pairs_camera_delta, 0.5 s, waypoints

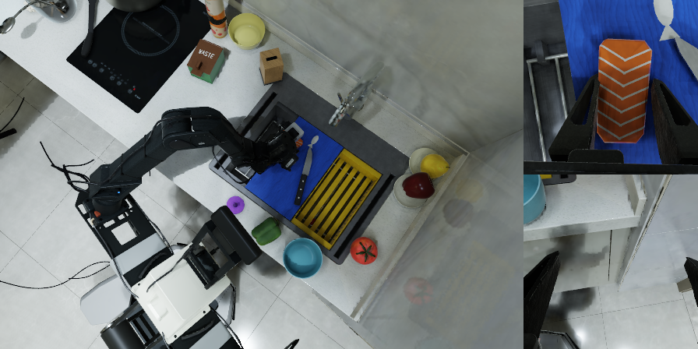R 113 451 897, 64 -45 62, 67 73 -16, 93. L 90 -88 1135, 51 -29 81, 66 73 -16, 36. Camera 1320, 0 -19 -98

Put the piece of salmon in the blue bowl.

L: position x=-2 y=+1 z=-30 rotation rx=-0.3 ry=-0.8 rz=+1.5 grip=-4
